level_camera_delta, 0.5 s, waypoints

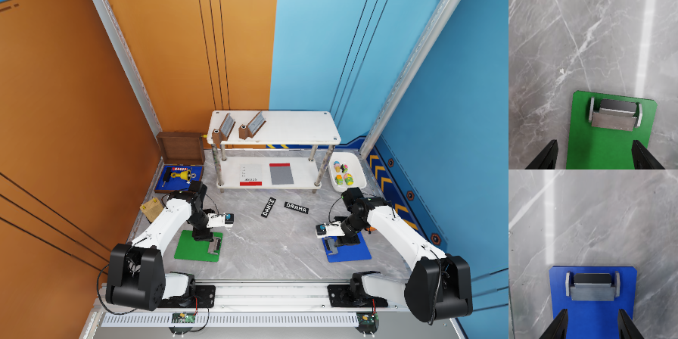R 322 783 322, -21 98 -1, -7 0 100, 44. L -156 778 348, 27 96 2, 5 1 -100, 64. Camera 863, 1 76 65, 100 -1 0

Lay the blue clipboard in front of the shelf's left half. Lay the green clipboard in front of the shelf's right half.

R500500499500500500501 L504506472500513508501
